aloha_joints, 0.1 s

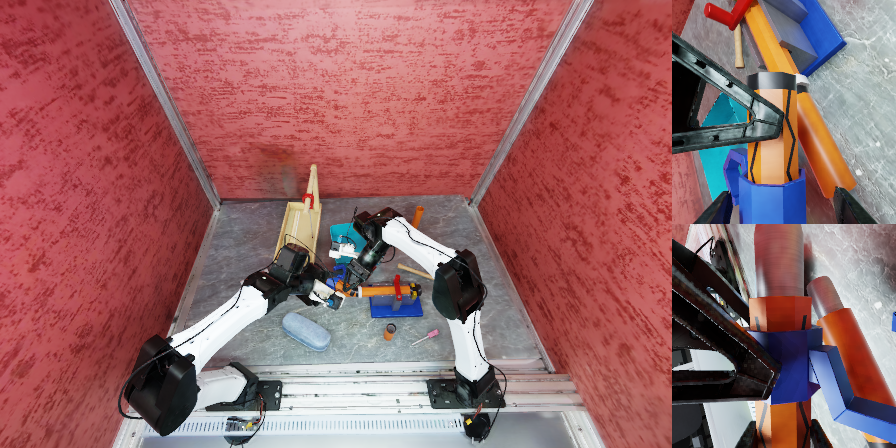R joints 33 123 110 -86 -48 -27, 255 14 153, -49 56 -67, 62 -32 -72, 28. L joints -31 72 49 -24 23 87, 260 70 155, 32 -66 -68, -66 36 -66, 59. Camera -116 51 888, 64 0 -77, -1 -100 0
[-0.537, 1.264, 0.853, -0.417, 0.404, 1.522, 0.63, 0.576, 2.151, 1.922, -1.501, -0.837, -0.475, 0.30]

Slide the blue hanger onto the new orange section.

[-0.543, 1.289, 0.861, -0.394, 0.399, 1.518, 0.64, 0.576, 2.151, 1.922, -1.501, -0.837, -0.475, 0.00]
